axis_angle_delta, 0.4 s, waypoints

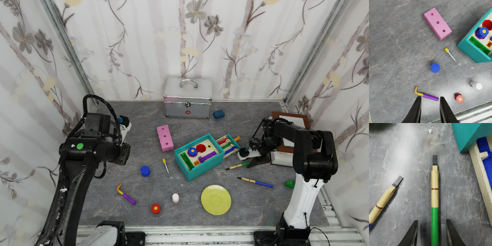R 325 -243 22, -15 48 -87, 96 28 -2, 37. L 243 267 263, 49 -17 -85, -33 -94 0, 25. Camera -127 59 881, 63 -1 -78, -1 -100 0

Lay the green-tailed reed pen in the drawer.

right position: 0.3 0.4 -0.4; rotation: -0.03 -0.96 0.29 0.6; gripper: 3.8
left position: 0.0 0.0 0.0; rotation: -0.08 0.28 -0.96 0.5; gripper: 2.5
